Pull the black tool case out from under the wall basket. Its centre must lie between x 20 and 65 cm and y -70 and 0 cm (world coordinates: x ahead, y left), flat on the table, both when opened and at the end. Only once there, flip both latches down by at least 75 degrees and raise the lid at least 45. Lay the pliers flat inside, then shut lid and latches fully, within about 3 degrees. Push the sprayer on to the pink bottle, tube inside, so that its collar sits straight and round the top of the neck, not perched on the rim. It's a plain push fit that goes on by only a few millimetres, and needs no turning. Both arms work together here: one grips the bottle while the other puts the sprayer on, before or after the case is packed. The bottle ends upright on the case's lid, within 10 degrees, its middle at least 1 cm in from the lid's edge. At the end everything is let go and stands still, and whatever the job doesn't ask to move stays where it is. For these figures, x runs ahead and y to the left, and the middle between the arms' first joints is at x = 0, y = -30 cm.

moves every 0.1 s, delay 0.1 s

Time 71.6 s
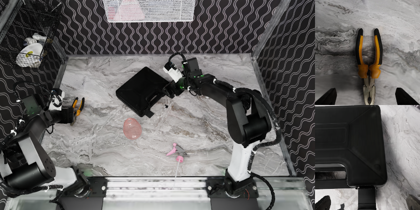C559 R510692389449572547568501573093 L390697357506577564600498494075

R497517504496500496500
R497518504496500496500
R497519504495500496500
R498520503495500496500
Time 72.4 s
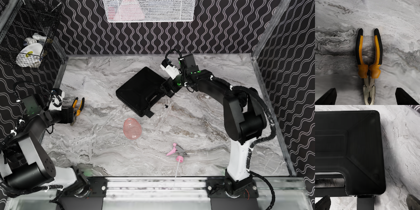C559 R508691392449572547568500573093 L390697357506577564600498494075

R501521498496500497500
R501518498496500497500
R501512498498500498500
R501504499
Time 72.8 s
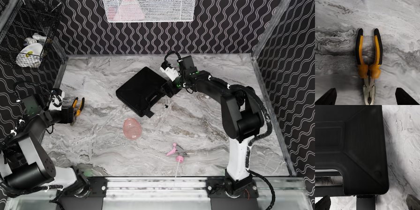C559 R509696391451575544568501573093 L390697357506577564600498494075

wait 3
R498502503
R495504506
R490513510
R485519513
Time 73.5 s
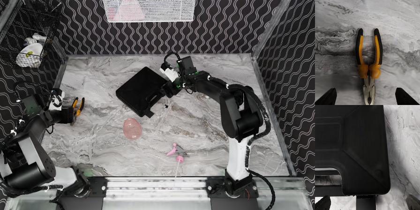C559 R508698392452576544568501573093 L390697357506577564600498494075

R487514511
R492506508
R496495508502501502495
R498495506502501502495
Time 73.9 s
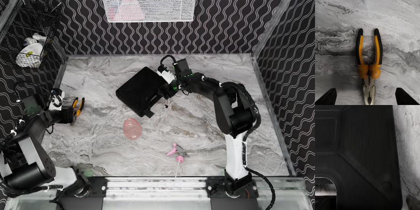C559 R505703393452577543567501574091 L390697357506577564600498494075

R498495506502501501494
R498497505501501501494
R499498504501501501494
R499498503500501501494
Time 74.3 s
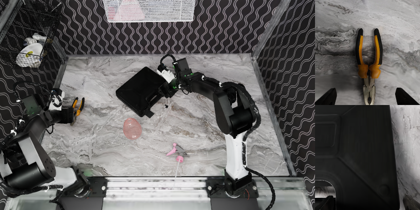C559 R505702395452576544568500574083 L390697357506577564600498494075

R500500501500501501494
R500500500500500501494
R500501500500500500494
R500501499499500500494
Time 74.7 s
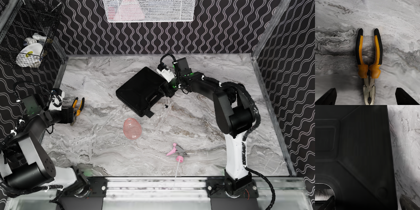C559 R505701395451575545568500573075 L390697357506577564600498494075

R501501500499500500494
R501501500499500500495
R501501499499500500495
R501501500500500500507
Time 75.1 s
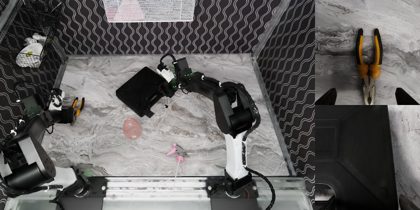C559 R504701395451575545568500573074 L390697357506577564600498494075

hold
R501498497498500499500
R501496495496500498500
R500487496496500498500
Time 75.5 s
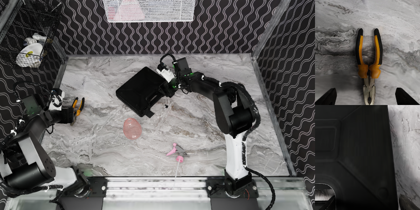C559 R504701395452576544568501573074 L390697357506577564600498494075

R500478497496501499500
R499472497496501498500
R497468498495500497500
R487455507498500499500
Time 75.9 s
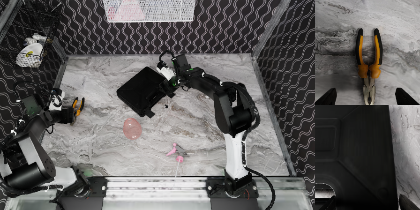C559 R506698395457581540569501573074 L390697357506577564600498494075

R479443516502499501500
R481451513503499503500
R486464506503499504500
R493479498502499503500
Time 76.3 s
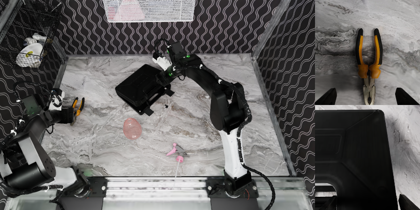C559 R502688400458582540569500573074 L390697357506577564600498494075

R494485498502499503500
R494485498502499503520
R494485498502499503520
R495487498502498502512
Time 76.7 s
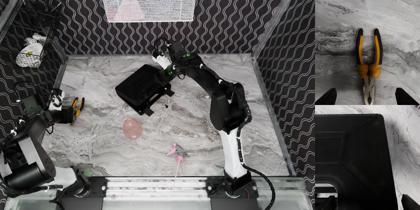C559 R501686400457581540569501572092 L390697357506577564600498494075

R497490497
R499491498
R501492499
R505490495
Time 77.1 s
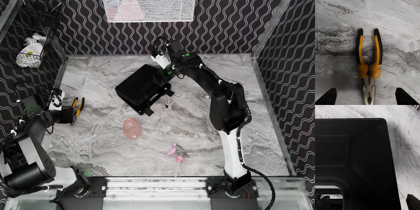C559 R500686399456580540568502573093 L390697357506577564600498494075

R508488492
R513485489502499501500
R517487487503499501500
R516491491507499505500
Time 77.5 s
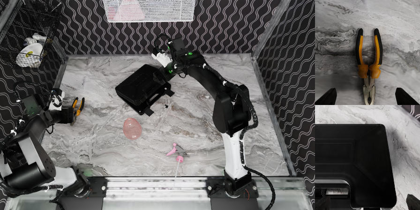C559 R501679396454578542568501574093 L390697357506577564600498494075

R515492497512499509500
R515498499514500512500
R514502500515499513500
R512504500516499514500
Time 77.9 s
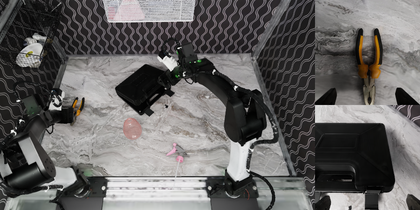C559 R507678391447570547567501574093 L390697357506577564600498494075

R511503500517500515500
R509502501518500516495
R507501503519500516495
R505500505519500516494
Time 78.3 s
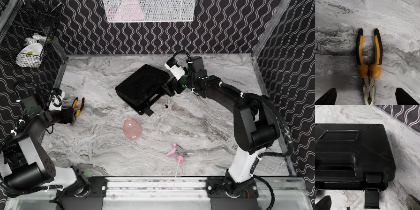C559 R510683387439557555567500574089 L390697357506577564600498494075

R504502505519501516494
R503503504519501517494
R503504503519501517494
R503507503518501517494
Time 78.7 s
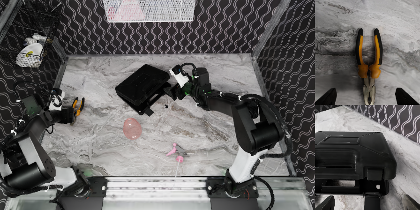C559 R511685386432538562567498574081 L390697357506577564600498494075

R504514502516501516494
R505523500511501512494
R506524499507501509494
R507521499505501507494
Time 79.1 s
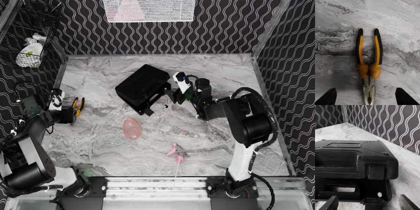C559 R511690386428523565566498575072 L390697357506577564600498494075

R507520498503502505494
R508522497501502503494
R508524497499502502494
R508525497498502502494
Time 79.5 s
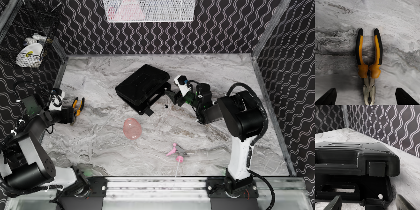C559 R511691386426516566566498575064 L390697357506577564600498494075

R508527497497502501494
R508528496496502501494
R509529496496502501494
R509526496496503501494
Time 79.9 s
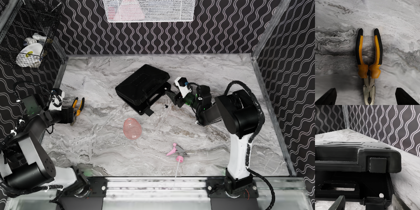C559 R511694385426515565566498575055 L390697357506577564600498494075

R509524496496503500494
R508521497496503500494
R508520498496503499494
R508520498496503499494
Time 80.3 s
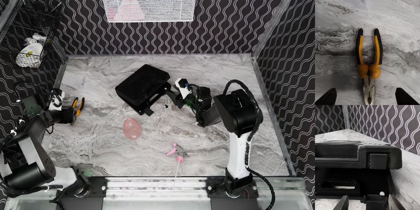C559 R511694385426514566566499575047 L390697357506577564600498494075

R508521497496502499494
R507519498496502499494
R506513499497502499494
R502503501499501500494
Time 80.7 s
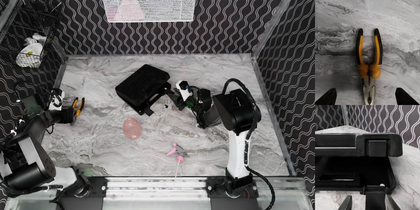C559 R513700384427518566567501574038 L390697357506577564600498494075

R501498501501501500494
R500498501501501500494
R500499501501500500494
R500500500500500500494
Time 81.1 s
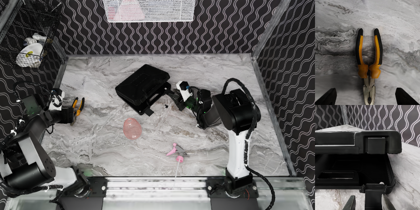C559 R513699384427517566567501574030 L390697357506577564600498494075

R500500500500500500494
R500500500500500500494
R500500500500500500495
hold
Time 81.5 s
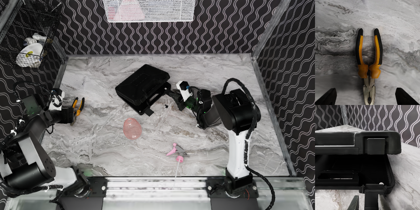C559 R513699384427517566567501574022 L390697357506577564600498494075

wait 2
R499501505500502501500
R498502512500504501500
R492505519500504501500
R487505525500503501500
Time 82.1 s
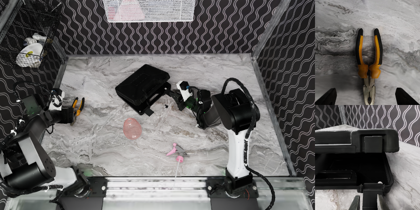C559 R513701387429517568570502572021 L390697357506577564600498494075

R479503526
R474503524
R473490521503500504500
R475479519507499508500
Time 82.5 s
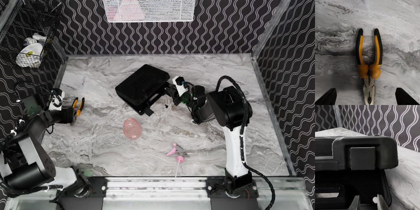C559 R507700395429513570570500571021 L390697357506577564600498494075

R483481513506500507500
R488472510509500510500
R490464508511500512500
R487460510511500512500
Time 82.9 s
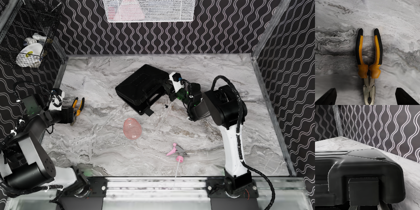C559 R503695398429503570570502571021 L390697357506577564600498494075

R484459513510500511500
R480452516511500511500
R477447518512500511500
R474451519510500508500
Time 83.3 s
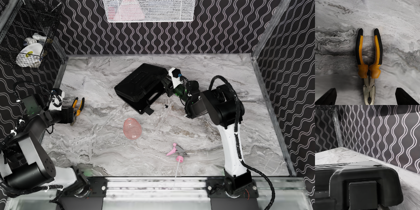C559 R499687403430494571571503571021 L390697357506577564600498494075

R473457520506500505500
R472463522503500502500
R471468524
R470472526499500499500 L499503508503499501500
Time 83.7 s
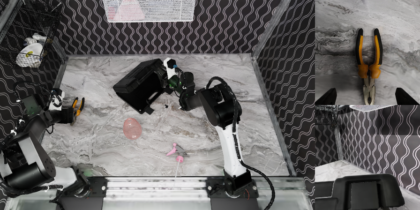C559 R492675410430487570570502571021 L390697357506577564600498494075

R469477527 L498506516505497503500
R468477526 L500513519504498502500
R468476525500500498500 L503519518
R471478521 L502518514501499501500
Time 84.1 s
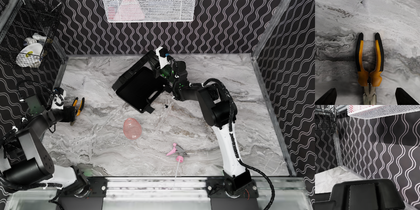C559 R484669418429487570570502571021 L390700361505575566600499494075

R480484512 L501517516
R489489505 L500517519
R496491498503500500500 L501522517500499500500
R499490495504500501500 L502525514499499500500
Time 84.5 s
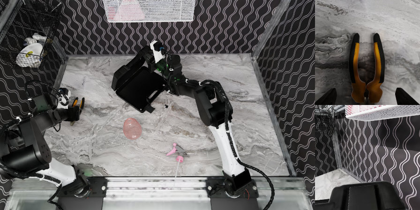C559 R480666422429489570570502572021 L392708365506577564600497493075

R506493488505499501500 L500514511
R512495481506499502500 L498504509
R518502475503499499500 L497496508503499502500
R521496472502499498500 L497496506
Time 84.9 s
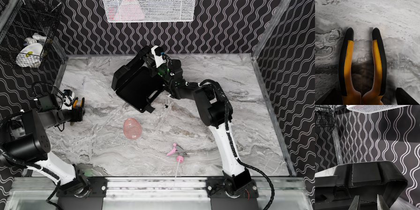C559 R482677417429493570570504572021 L392713366507577563600497493075

R518478479505499499500 L498497505
R518473479504499497500 L498498504501499501461
R518480475501499494500 L498498504501499501461
R517489473498498492500 L499499503500500501479
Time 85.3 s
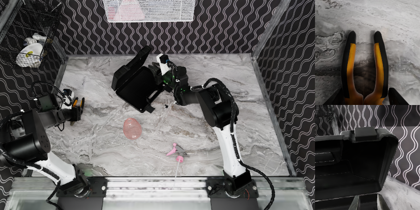C559 R489679410429499571570504571021 L392712367505577564600498494049

R519493471495498490495 L499499503500500500488
R520495469493498488495 L499499502501500500488
R519497470492498489500 L500499501501500500488
R520496469492498488500
